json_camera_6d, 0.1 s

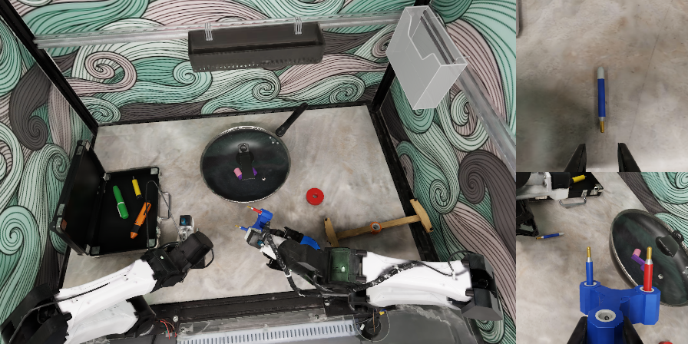R 17 163 798, -59 -27 76, 45 -89 3, 24. L -198 233 937, 1 -4 100, 100 -4 -1, 24. Camera 968, -3 -52 -86
{"right": {"position": [0.017, 0.163, 0.798], "rotation": [-0.672, -0.363, -0.646, 0.450, -0.893, 0.033], "gripper": 0.024}, "left": {"position": [-0.198, 0.233, 0.937], "rotation": [-0.035, -0.999, -0.037, 0.999, -0.035, -0.008], "gripper": 0.024}}

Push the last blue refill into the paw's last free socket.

{"right": {"position": [0.017, 0.163, 0.798], "rotation": [-0.672, -0.363, -0.646, 0.450, -0.892, 0.033], "gripper": 0.000}, "left": {"position": [-0.199, 0.229, 0.937], "rotation": [-0.041, -0.998, -0.055, 0.999, -0.040, -0.005], "gripper": 0.024}}
